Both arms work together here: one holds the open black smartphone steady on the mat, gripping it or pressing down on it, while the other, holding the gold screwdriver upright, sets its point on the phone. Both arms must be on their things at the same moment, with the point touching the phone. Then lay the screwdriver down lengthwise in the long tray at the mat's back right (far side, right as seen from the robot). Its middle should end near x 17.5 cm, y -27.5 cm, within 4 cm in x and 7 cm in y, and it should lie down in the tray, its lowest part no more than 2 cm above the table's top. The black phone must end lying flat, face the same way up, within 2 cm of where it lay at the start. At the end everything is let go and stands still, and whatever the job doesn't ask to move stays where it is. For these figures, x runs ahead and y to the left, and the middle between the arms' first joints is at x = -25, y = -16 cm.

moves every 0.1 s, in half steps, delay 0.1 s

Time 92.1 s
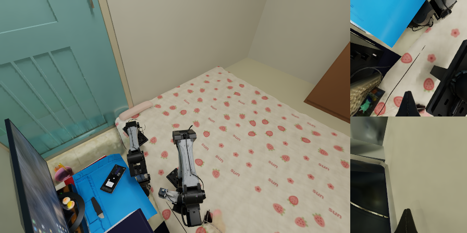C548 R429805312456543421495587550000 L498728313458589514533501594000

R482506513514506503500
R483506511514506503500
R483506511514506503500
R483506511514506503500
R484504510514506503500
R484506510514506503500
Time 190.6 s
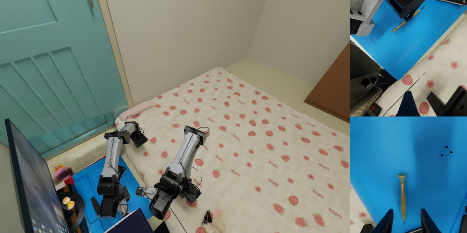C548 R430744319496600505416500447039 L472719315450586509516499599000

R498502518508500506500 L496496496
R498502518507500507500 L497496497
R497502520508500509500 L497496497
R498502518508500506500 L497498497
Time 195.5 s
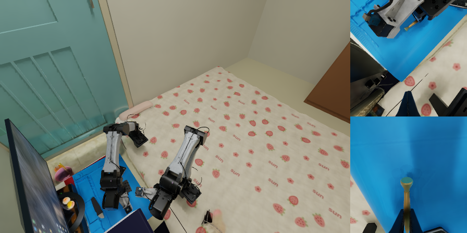C548 R430746330500600505414503448009 L472718314449586508516500599000

R486372506434496467492
R487390515435494466492
R487398518435494466492
R486402523434494467492 L473504513
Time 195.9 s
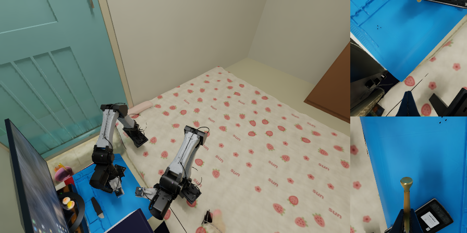C548 R426733337514597480413503450009 L472718314449586508516500599000

R487400524432492468492 L446508522
R491408517437490473492 L426512528500500500500
R494418511442490476492 L425520521499492499500
R497426508445488478492 L424528516499488496500
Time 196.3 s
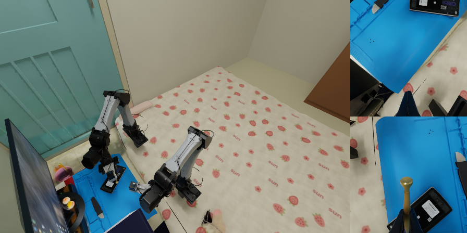C548 R421725344527587458412504452009 L463718320448585512523500597000

R501436504455488483492 L443526505499486496500
R499436507455490486492 L441524502497484497500
R499436510455490486492 L436524504494486497500
R494438520452492483492 L424526514493490499500
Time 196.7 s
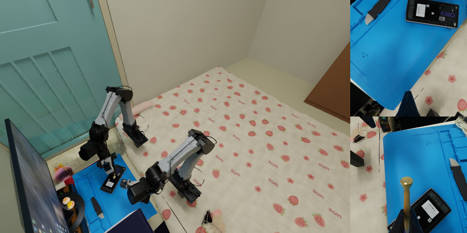C548 R420722348534577446413505451009 L452720325449585514523498597000

R497440511458492488492 L438520502493490501500
R499440510455490488492 L432514497491488503500
R500442511453490487492 L424510499491490506500
R496446518452490485492 L409512508490492504500
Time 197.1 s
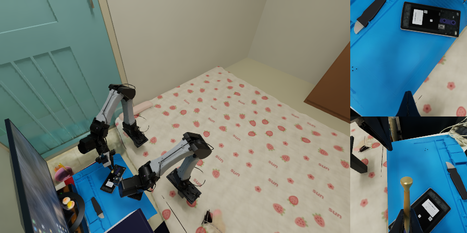C548 R418720352539567437413506452009 L443725329452586515524497597000

R498446513456490490492 L425506504491492506500
R500446508455490491492 L424506499490492507500
R500450511453490490492 L421508502491492508500
R497454517451492487492 L409514508490494507500
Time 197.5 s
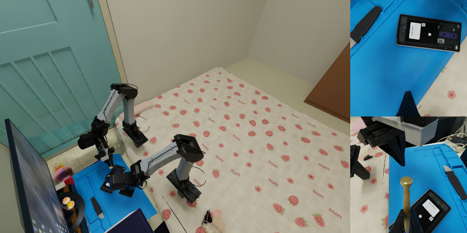C548 R416719355544555429413507452009 L432728334453587515525497597000

R499452510456492493492 L425512506493496507500
R501450507455490494492 L425514504491496508500
R501450504453490495492 L422518506491496508500
R499458510453492493492 L412528511493498507500
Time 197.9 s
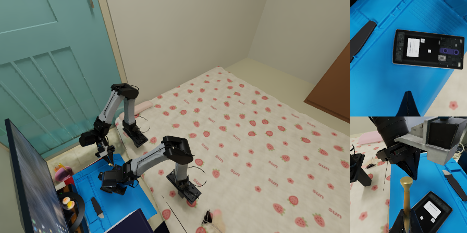C548 R415719358547542422413508452009 L421731338453587516527497596000

R500458506462492495492 L429522508493498507500
R499458501462492495492 L438526502493500507500
R497462500460492494492 L441534502491500508500
R499488504468494493492 L445540501491502508500
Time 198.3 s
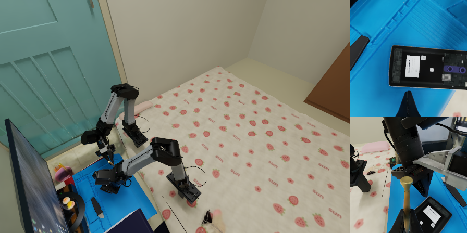C548 R414719360549530418413505451009 L412737341453587517529497596000

R497502503470494496492 L458542500491502506500
R496506499473494501492 L470530493493502507500
R493506496477494505492 L473520490491502508500
R493494496477494508492 L476512490491502508500
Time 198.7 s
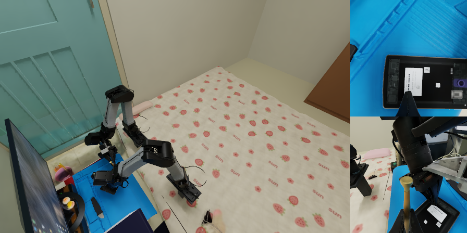C548 R415726361550522416413509451009 L408743343454587518531497595000

R493490496479494510492 L482516490493502507500
R494492497482494510492 L486522491494502506500
R497488497484494507492 L489520491493502504500
R496488499486496506492 L493516493494502503500
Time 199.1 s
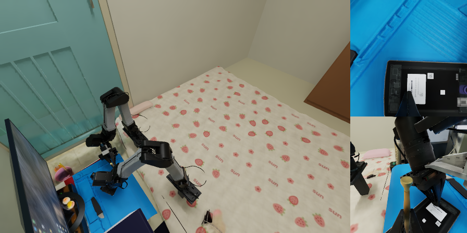C548 R414729360550520416414507450009 L406745342452586518532498595000

R497490500486496506492 L499516493493502501500
R499492501489496506492 L500516492
R497494500490496504492 L501516493
R497502500493498504492 L501516493
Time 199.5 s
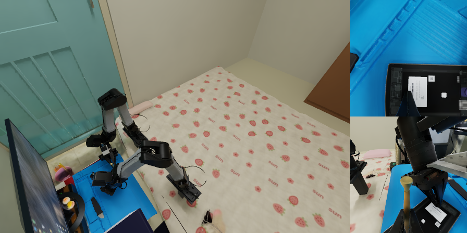C548 R414730360551518416414504449009 L405745342451585518533499595000

R497506500493498504492 L501516493
R497506500 L501518493
R496506501 L501516493
R496506501 L503516492
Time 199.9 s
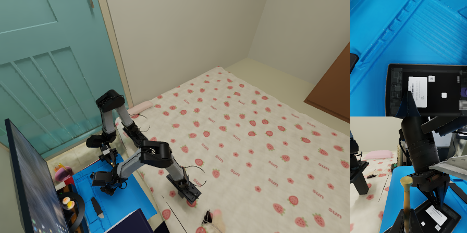C548 R415730360553514416415501447009 L405745342451585518533499595000

R494506500 L503518492
R494506500 L503518492
R494506500 L503518492
R494506500 L503518492
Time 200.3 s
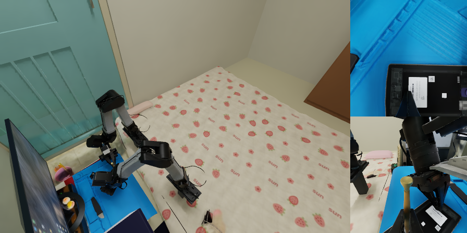C548 R415730360553514416416500446009 L405745342451585518533499594000

R494506500 L503516492
R494506500 L504516493
R494506500 L507516493
R494506500 L509516494
